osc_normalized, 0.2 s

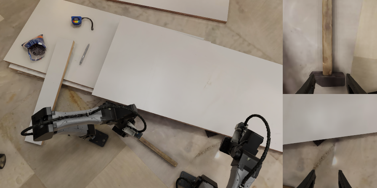R 223 -328 164, 37 1 -93, 1 -100 -1, 40. L 96 114 70, -8 -39 -92, -98 19 1, 52. Camera -19 -7 1100, 30 14 -95, 42 -91 0

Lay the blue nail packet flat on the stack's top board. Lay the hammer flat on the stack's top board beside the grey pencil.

[-0.002, -0.001, -0.003, 0.000, 0.000, 0.000, 0.14, -0.002, -0.001, 0.004, 0.000, 0.000, 0.000, -0.11]
